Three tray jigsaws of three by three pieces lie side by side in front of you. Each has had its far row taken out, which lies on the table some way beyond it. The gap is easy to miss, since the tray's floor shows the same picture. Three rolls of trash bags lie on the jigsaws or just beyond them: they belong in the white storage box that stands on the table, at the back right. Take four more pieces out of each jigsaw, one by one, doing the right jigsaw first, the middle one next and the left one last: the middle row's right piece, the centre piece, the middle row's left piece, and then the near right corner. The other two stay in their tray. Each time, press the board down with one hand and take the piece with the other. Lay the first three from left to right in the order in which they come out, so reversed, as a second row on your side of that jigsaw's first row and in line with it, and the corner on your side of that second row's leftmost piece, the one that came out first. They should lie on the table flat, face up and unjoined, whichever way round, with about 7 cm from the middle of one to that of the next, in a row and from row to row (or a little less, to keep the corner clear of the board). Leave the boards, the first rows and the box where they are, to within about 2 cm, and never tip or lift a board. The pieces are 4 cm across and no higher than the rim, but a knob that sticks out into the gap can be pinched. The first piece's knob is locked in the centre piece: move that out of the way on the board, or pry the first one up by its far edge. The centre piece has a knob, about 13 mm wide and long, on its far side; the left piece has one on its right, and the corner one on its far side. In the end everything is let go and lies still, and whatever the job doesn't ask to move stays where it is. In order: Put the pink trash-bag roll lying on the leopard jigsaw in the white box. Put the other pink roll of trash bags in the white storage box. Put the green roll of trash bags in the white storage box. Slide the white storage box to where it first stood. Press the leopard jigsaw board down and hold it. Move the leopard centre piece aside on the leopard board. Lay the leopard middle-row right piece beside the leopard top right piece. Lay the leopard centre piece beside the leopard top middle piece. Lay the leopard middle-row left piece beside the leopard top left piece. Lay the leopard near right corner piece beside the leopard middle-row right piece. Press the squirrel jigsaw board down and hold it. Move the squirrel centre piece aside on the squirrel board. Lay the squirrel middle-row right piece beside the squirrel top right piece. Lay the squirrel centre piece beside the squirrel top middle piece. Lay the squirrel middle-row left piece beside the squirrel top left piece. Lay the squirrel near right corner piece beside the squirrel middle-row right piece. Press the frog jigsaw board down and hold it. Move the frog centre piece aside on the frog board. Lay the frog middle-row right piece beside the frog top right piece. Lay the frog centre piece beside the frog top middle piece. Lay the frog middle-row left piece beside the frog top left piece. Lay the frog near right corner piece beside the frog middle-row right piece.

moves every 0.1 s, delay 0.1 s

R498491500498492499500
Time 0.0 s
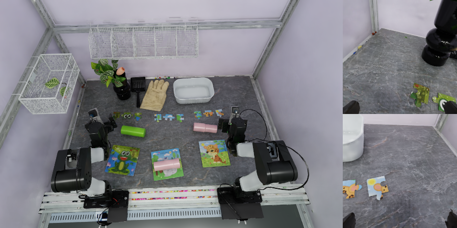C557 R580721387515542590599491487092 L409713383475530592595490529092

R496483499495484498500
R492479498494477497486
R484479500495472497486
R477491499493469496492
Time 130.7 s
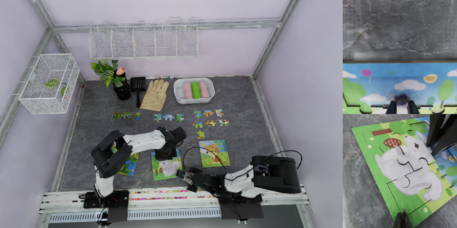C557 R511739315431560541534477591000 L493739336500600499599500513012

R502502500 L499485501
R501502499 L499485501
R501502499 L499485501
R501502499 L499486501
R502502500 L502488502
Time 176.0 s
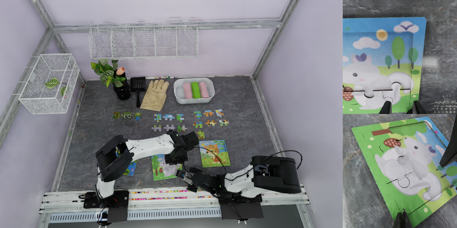C557 R511739315431560541533477591000 L506732329504600502599496513023

R501502499 L498514498
R502502500 L498515497
R502502500 L499515497
R501502500 L497515497
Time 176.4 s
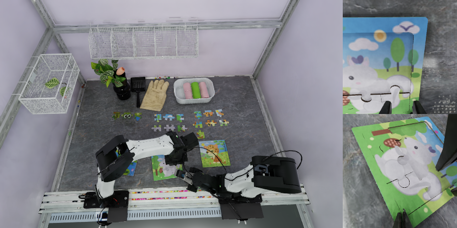C557 R511739315431560541533477591000 L507733329505600503599494514023

R501502499 L497513498
R501502499 L496513497
R501502499 L496512497498500503500
R501502499 L496512496498500503500
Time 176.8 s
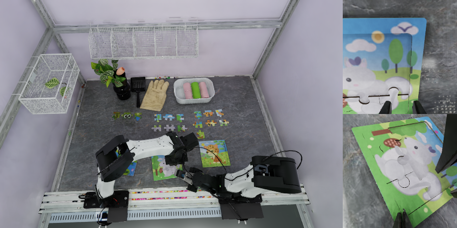C557 R511739315431560541533477591000 L507734329506600503599494514023

R502502500 L495512497498500503500
R502502500 L495512497498500503500
R501502500 L496510497
R501502499 L499506498
R501502499
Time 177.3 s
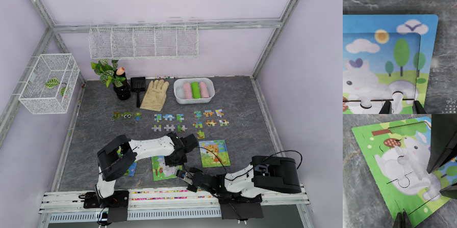C557 R511739315431560541533477591000 L506736329504600501599496514023

R501502499
R501502500
R501502500
R501502499 L501500500
R501502499 L502500500
R501502499 L501503500
R502502500 L501505500499500502500
R502502500 L500506500
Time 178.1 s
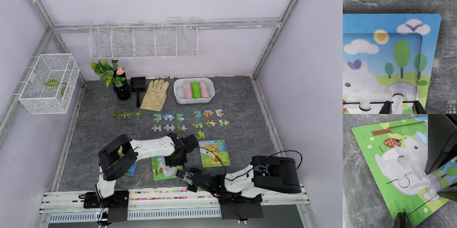C557 R511739315431560541533477591000 L506737329503600501599497514023

R502502500 L500506499
R501502499
R501502499 L502499500
R501502499 L501501500500500501500
